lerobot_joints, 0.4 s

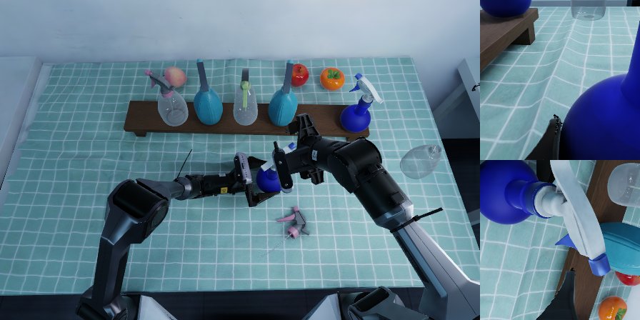R joints 26 80 -75 -3 53 -84, 335 -137 267, 58 21 -79, 75 26 61, 71. L joints -30 133 -65 57 -64 -22, 339 -99 55, 18 -97 -18, -98 -17 -5, 84. Camera 22 -18 857, 43 1 -90, -1 -100 -2
{"right_j1.pos": 26.3, "right_j2.pos": 79.6, "right_j3.pos": -75.2, "right_j4.pos": -3.1, "right_j5.pos": 53.3, "right_j6.pos": -83.8, "right_grip.pos": 71, "left_j1.pos": -30.0, "left_j2.pos": 132.8, "left_j3.pos": -64.9, "left_j4.pos": 57.1, "left_j5.pos": -64.1, "left_j6.pos": -22.1, "left_grip.pos": 84}

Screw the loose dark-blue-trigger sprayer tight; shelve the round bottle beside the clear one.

{"right_j1.pos": 26.4, "right_j2.pos": 80.4, "right_j3.pos": -74.8, "right_j4.pos": 0.2, "right_j5.pos": 59.5, "right_j6.pos": -92.5, "right_grip.pos": 72, "left_j1.pos": -33.6, "left_j2.pos": 134.9, "left_j3.pos": -67.4, "left_j4.pos": 56.5, "left_j5.pos": -62.5, "left_j6.pos": -21.9, "left_grip.pos": 44}
